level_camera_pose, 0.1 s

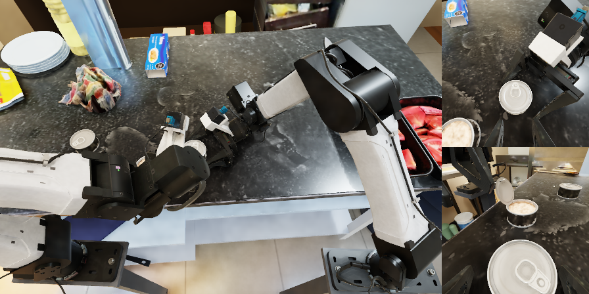R -64 539 351, -87 21 -45, -46 1 89, 93. L -84 464 293, 17 57 80, 98 1 -21, 33. Camera 562, -1 83 56, 100 1 0
R484635338413521455454501589093 L479616323517557580598501479033

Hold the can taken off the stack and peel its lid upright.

R483635339413525458457501590094 L479616323517557580598501479032
